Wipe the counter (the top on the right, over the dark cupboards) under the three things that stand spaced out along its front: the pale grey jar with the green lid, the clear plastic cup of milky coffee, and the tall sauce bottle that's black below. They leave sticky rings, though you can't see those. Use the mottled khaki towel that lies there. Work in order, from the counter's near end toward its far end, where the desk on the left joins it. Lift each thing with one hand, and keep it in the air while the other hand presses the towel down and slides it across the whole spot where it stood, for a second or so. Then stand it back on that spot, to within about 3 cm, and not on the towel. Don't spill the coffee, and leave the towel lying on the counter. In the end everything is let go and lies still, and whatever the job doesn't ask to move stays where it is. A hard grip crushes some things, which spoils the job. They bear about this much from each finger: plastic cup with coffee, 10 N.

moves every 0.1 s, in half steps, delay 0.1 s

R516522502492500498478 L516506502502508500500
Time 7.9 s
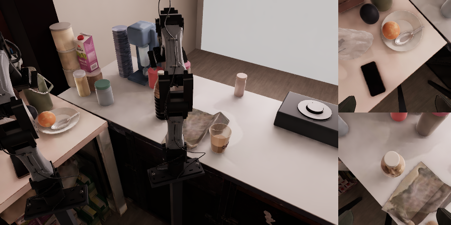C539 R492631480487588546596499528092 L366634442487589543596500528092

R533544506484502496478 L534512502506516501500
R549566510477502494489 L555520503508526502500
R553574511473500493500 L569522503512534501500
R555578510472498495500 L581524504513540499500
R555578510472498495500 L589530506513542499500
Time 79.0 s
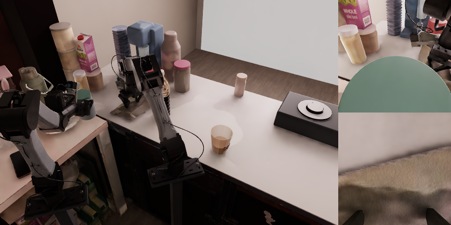C539 R444707518492599507569501572070 L400675485522529593597500477080

R504550484489502493500 L499504498
R506550485489502493500
R504550483487502495500
R504550483487502495500
R504550484489502495500
R489556479492500500500
R470564472494498509500
R447564466497492514500
R428564457496488517500
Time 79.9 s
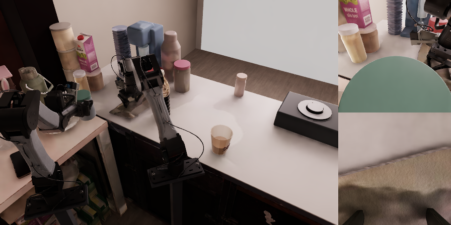C539 R443707520488599512569499572070 L400676484522529593597500477080

R411566451494484517500
R400568446490482516500
R401572444488482516500
R405574451490484514500
R415578460491486512500
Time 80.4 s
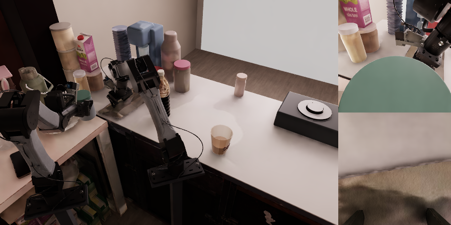C539 R425707520473594522562499578070 L400676484522529593597500477080

R424580466492488508500
R433582479495490505500
R440584493497492503500
R465590516493496494500
R490598539489502485500
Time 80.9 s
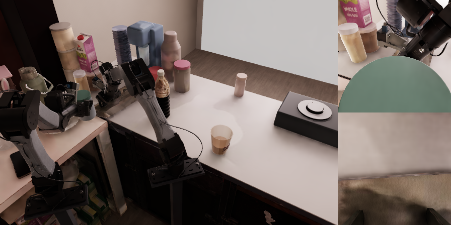C539 R409707523459587528557500582070 L400676484522529593597500477080

R530604545487506478500
R564610541485508476500
R587612507483504477500
R602614486481502477500
R605610444479498478500
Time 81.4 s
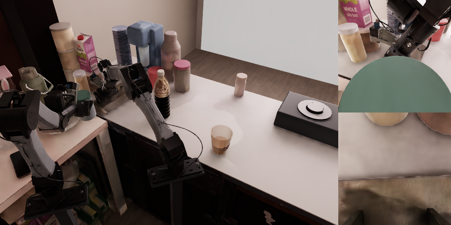C539 R405707530456585527555502583070 L400676484522529593597500477080

R603602410477496478500
R569594398476494480500
R528586398478492482500
R494584435482496481500
R470582462484500480500
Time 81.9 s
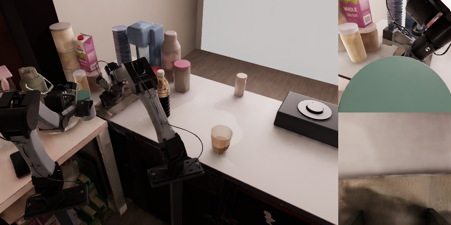C539 R412707523454584527554502584070 L400676484522529593597500477080

R471586499487506478500
R480592532489510477500
R522602545488512474500
R559610552488514472500
R582610518486510474500
